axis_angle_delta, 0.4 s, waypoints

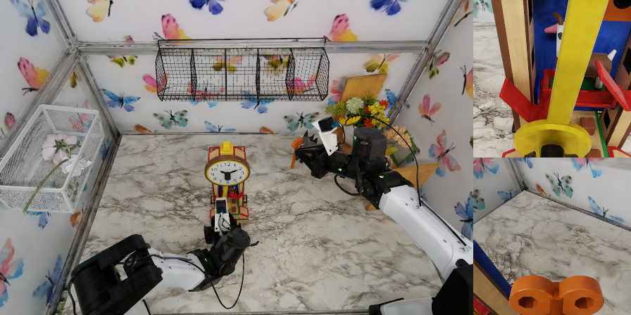R 391 -115 289, 61 72 -32, 69 -69 -23, 7. L 305 101 118, 97 5 -25, 5 -100 3, 17. Camera -120 62 867, 65 0 -76, -1 -100 0

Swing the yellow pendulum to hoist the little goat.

right position: 0.0 0.0 0.0; rotation: -0.90 0.43 0.11 0.1; gripper: 0.0
left position: -0.3 3.6 0.0; rotation: 0.02 0.01 1.00 3.5; gripper: 1.7
